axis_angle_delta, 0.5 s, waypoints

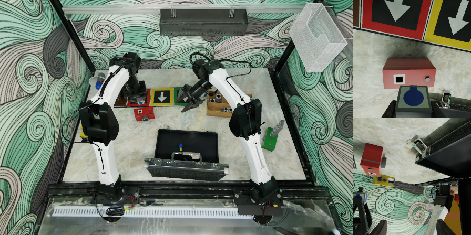R 370 24 159, -31 70 -64, -86 -49 -11, 51. L 420 225 146, 10 -7 -99, 22 -97 9, 33. Camera -136 26 888, 52 2 -85, 1 -100 -2

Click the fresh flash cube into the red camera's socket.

right position: 0.0 0.1 0.3; rotation: 0.68 -0.71 0.19 0.8; gripper: 5.2
left position: -1.8 1.4 -2.6; rotation: 0.57 0.75 -0.34 6.9; gripper: 1.6
